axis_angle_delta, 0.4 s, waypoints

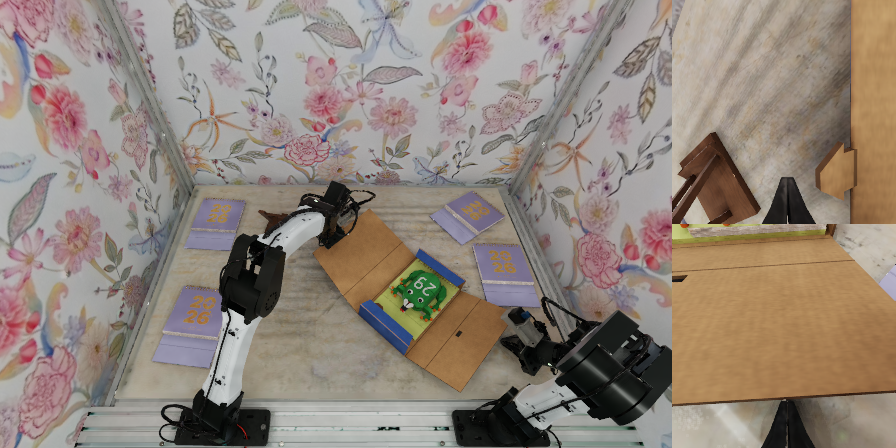R 189 -375 16, 50 45 -74, 66 -75 -1, 0. L 498 89 70, 48 1 -88, -69 -62 -38, 0. Camera -136 65 878, 64 -1 -77, 0 -100 1

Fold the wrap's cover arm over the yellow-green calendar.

right position: 1.8 0.5 1.2; rotation: -0.10 -0.93 -0.36 3.5
left position: 3.4 -0.9 0.4; rotation: -0.14 -0.99 -0.01 6.4
